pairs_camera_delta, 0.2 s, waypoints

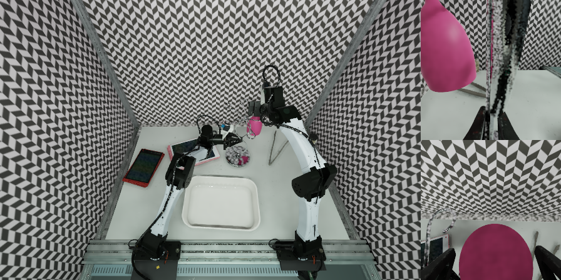R 238 -162 870, -6 -30 95, 100 -3 5, 90. L 160 -2 956, 99 2 -11, -8 77 -64, 13. Camera 910, -1 -63 -78

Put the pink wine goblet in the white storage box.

R: position x=+1 y=-1 z=-5 rotation rx=+0.4 ry=-0.1 rz=+0.1 grip=+1 | L: position x=+0 y=+0 z=+0 rotation rx=+0.1 ry=+0.0 rz=+0.0 grip=-13
